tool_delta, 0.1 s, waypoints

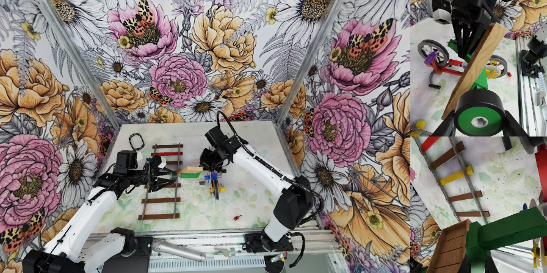R -17 678 375, -54 84 7, 79 53 -32, 14. L -146 644 311, 90 39 19, 25 -13 -96, 47. Camera 885, 0 77 63, 100 0 0

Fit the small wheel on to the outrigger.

R500501500500501501486 L500498506501500500456
